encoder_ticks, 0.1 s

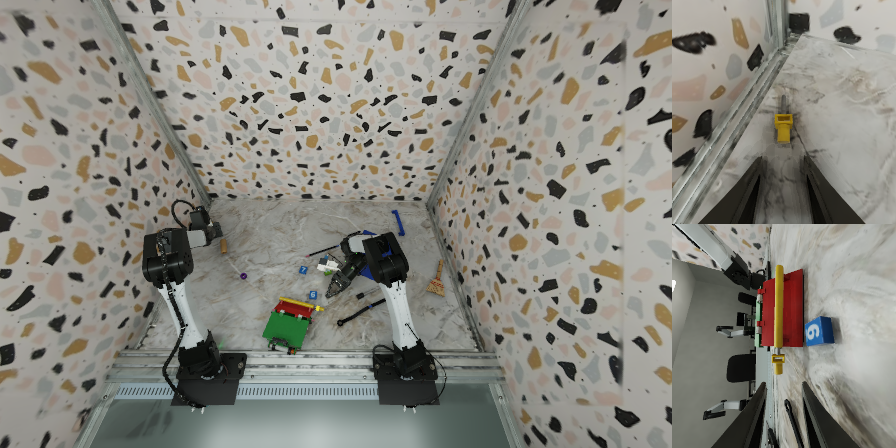R joints 22 137 87 -91 -61 -68, 220 -56 48, -67 67 -30, 36 -6 -93, 36. L joints 16 128 78 8 -6 -4, 537 483 15, 68 31 -66, 41 -91 -1, 42. Camera -133 -52 872, 64 -3 -76, 0 -100 4
2300,3610,3039,1008,1349,1275,36,2230,3506,2935,2144,1981,1998,42

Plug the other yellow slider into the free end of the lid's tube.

2300,3611,3041,981,1347,1272,36,2233,3523,2975,2145,1984,1998,42
